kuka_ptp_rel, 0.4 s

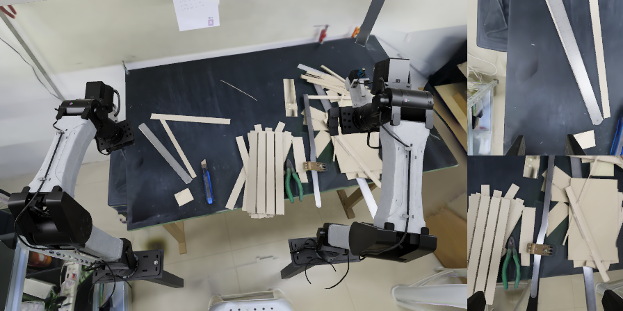R joints -12 75 97 -84 -6 -12, 269 -345 310, 47 0 -88, 2 -100 1, 95. L joints -3 91 85 -70 1 -17, 333 286 185, 24 -3 -97, 23 -97 9, 34. Camera -128 -24 912, 47 -2 -88, -7 -100 -1

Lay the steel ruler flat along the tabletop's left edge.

L: PTP_REL {A1 -4.54, A2 17.17, A3 4.37, A4 4.85, A5 2.16, A6 -15.03}
L: GRIP(33.1)
